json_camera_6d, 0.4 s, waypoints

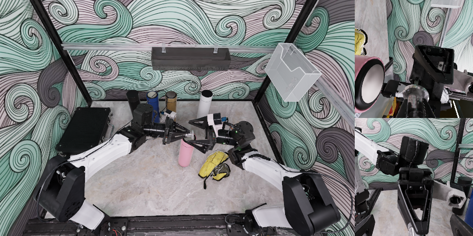R 54 54 646, -99 -15 -3, 9 -75 65, 93. L 34 60 669, 98 12 14, 18 -70 -69, 18. Camera 828, 2 -64 -77
{"right": {"position": [0.054, 0.054, 0.646], "rotation": [0.116, -0.641, -0.758, 0.095, -0.753, 0.651], "gripper": 0.093}, "left": {"position": [0.034, 0.060, 0.669], "rotation": [-0.018, -0.700, 0.714, 0.185, -0.704, -0.685], "gripper": 0.018}}

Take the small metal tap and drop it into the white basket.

{"right": {"position": [0.052, 0.046, 0.652], "rotation": [0.116, -0.632, -0.766, 0.122, -0.757, 0.642], "gripper": 0.094}, "left": {"position": [0.034, 0.044, 0.654], "rotation": [0.018, -0.760, 0.649, 0.127, -0.642, -0.756], "gripper": 0.000}}
